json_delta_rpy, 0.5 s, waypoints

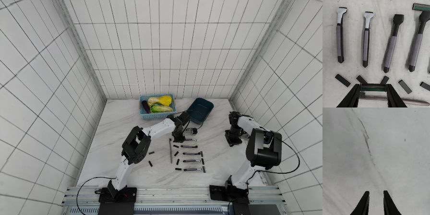R 280 -397 51, -13 -14 -98, -99 -4 14, 22. L 308 -67 72, 7 -29 -96, -100 -8 -5, 37. Camera -118 61 892, 65 0 -76, 0 -100 -1

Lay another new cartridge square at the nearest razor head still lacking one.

{"right": {"position": {"x": 0.1, "y": 0.2, "z": 0.0}, "rotation": {"roll": 0.0, "pitch": 0.1, "yaw": -0.1}, "grip": 0.23}, "left": {"position": {"x": -17.8, "y": -94.2, "z": -11.4}, "rotation": {"roll": -1.2, "pitch": 0.3, "yaw": -5.2}, "grip": 0.00}}
